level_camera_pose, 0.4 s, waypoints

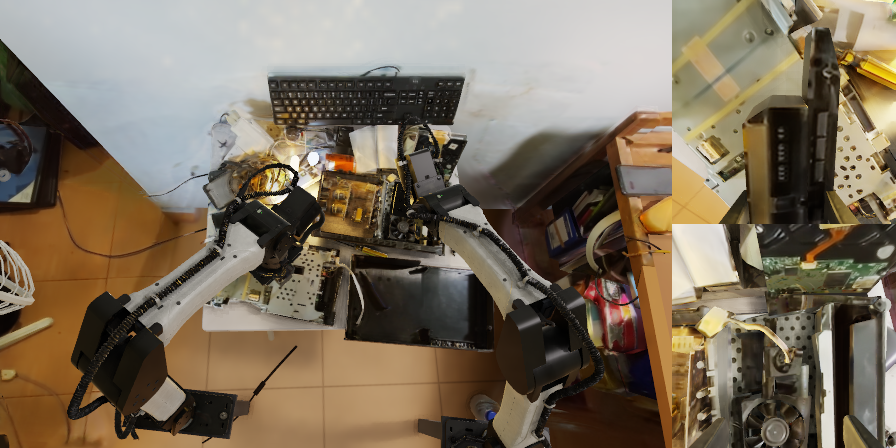R 186 813 401, 9 86 50, 98 0 -17, 65. L -113 813 259, -11 99 13, 70 -2 71, 40. Camera 926, 2 92 39, 100 -2 0
R546703350509586550598500483065 L472703315489599513570498571040

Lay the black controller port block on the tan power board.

R551699349508586550599500484066 L476697317496599515591497541000
